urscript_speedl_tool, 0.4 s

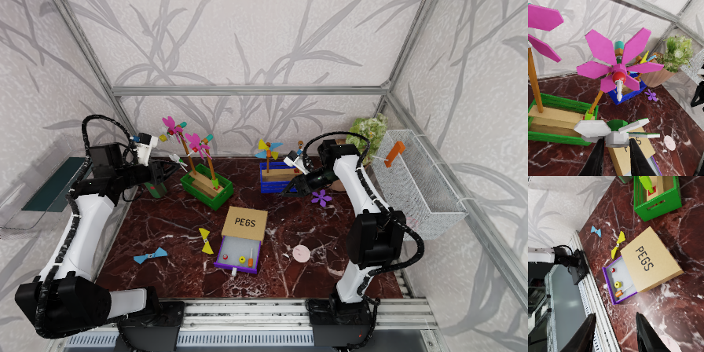R 75 610 442, -81 58 -5, 42 65 64, 37. L -292 534 495, 65 38 66, 76 -40 -52, 20. Camera 878, 0 76 65, 100 0 0

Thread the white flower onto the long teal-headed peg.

speedl(in_tool([0.000, 0.000, 0.000, 0.00, 0.00, 0.00]), a=5) # right
rq_move(151) # right
speedl(in_tool([0.014, 0.005, 0.023, 0.02, -0.07, 0.00]), a=5) # left
rq_move(255) # left
